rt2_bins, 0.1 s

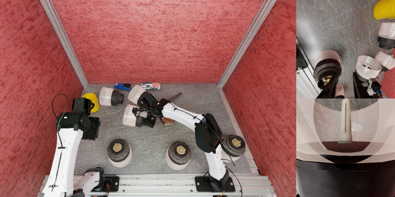R 348 56 87, 23 28 -93, 96 -23 17, 76. L 201 311 226, 31 1 -95, 95 -8 31, 32. Camera -116 59 882, 62 -1 -78, 0 -100 1

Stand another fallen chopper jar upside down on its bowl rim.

0 128 128 128 128 128 128 100 128 128 128 128 128 128 171
